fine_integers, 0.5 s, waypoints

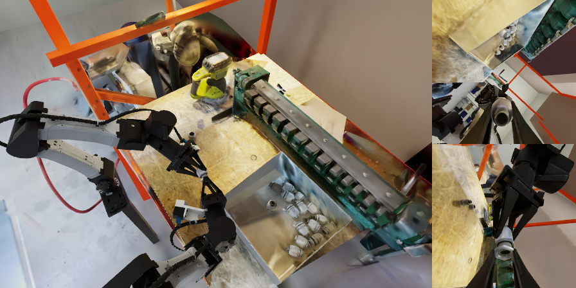R 280 -21 203, 27 96 0, 10 -2 99, 25. L 283 19 205, 44 -82 -38, 68 3 73, 27. Camera 137 -301 875, 30 47 -83, 85 -52 1
28031,-2142,20324,4018,21065,21278,2533,28341,1894,20504,16420,10671,-1150,2705

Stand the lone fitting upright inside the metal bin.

28179,-2033,20453,10402,21730,23583,0,27681,1258,20255,18100,9047,-2258,0
